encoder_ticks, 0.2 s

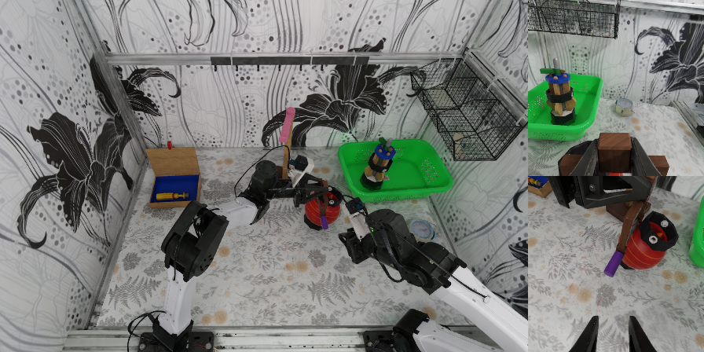R joints 38 50 50 -44 7 9, 223 -154 216, 64 34 -69, 46 -89 -2, 30. L joints -34 118 75 43 53 -7, 372 -105 233, 6 -100 -2, -99 -6 9, 25. Camera -143 68 919, 63 0 -78, -1 -100 0
2480,2615,2612,1553,2127,2149,30,1662,3389,2899,2536,2647,1970,25

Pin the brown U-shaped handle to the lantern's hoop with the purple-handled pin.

2585,2708,2670,1563,2347,2355,30,1667,3388,2917,2584,2667,1977,0
